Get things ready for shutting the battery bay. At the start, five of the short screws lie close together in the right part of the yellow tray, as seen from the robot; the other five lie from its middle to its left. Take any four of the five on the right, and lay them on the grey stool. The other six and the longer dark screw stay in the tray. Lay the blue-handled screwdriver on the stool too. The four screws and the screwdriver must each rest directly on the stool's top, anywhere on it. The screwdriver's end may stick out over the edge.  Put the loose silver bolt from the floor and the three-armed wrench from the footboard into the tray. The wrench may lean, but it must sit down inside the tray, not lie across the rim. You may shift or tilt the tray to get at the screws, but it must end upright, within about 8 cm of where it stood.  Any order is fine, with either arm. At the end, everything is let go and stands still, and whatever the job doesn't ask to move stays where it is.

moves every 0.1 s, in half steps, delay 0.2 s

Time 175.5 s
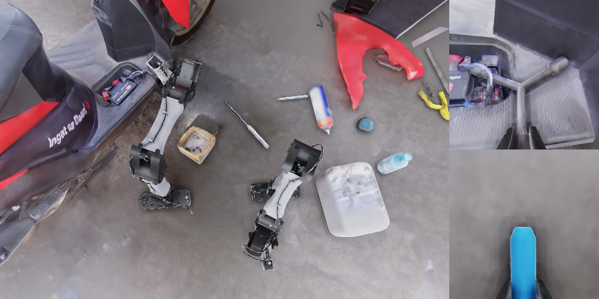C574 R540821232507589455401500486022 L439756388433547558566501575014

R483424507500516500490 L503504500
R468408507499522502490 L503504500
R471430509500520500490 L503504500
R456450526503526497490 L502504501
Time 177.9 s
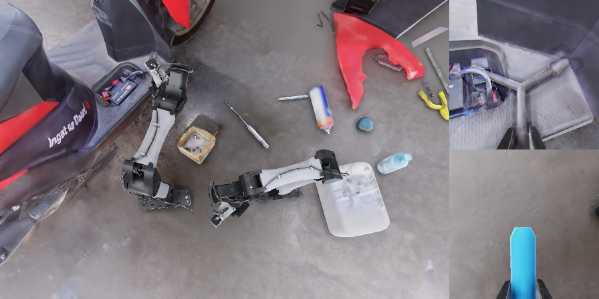C574 R503793270470590469427499569022 L439755386448551568580502560014

R478462555493526505490 L501408474513500503490
R482460561493528505490 L510420455509500502490
R483464554495526503490 L507430456509500502490
R486460556496526505490 L517426441513500498490
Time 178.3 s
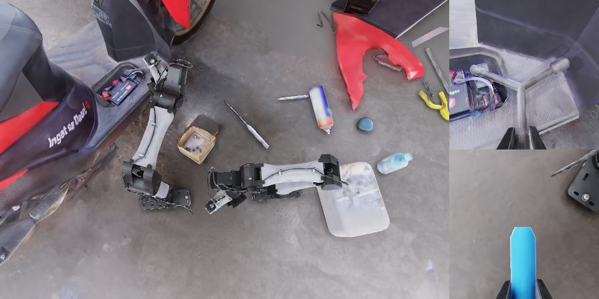C574 R500791281465590476442500582022 L440750384450555567582504557014

R489462562496530505490 L519424426515500495490
R491466556496526505490 L512422431518498494490
R496468560496528505490 L512420423521498491490
R500466564496530505490 L514426411516498490490
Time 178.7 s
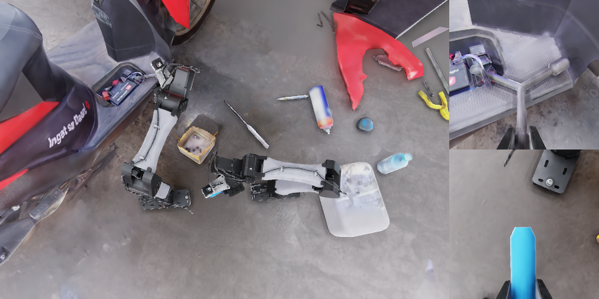C574 R499787291460590483458499591022 L447751378454560565585507553014

R500468558496528505490 L514430414515498492490
R501466559496528505490 L521442402509504487490
R506468566496530505490 L532452387501510480490
R505472558496526505490 L532454387499514480490
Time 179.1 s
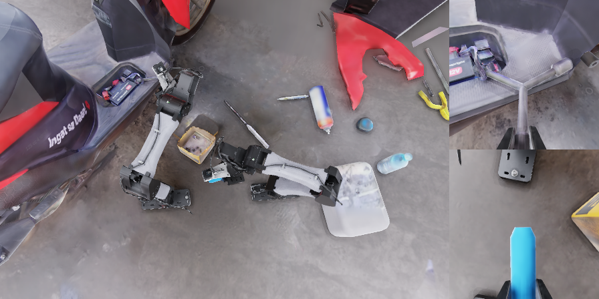C574 R500785301458590490474499597022 L448749375452559566583505556014

R510474559496528505490 L538466377490522472490
R516474561496530505490 L549478365478530465490
R511476549496524505490 L549478368479530466490
R502478531496514505490 L551480372479532466490
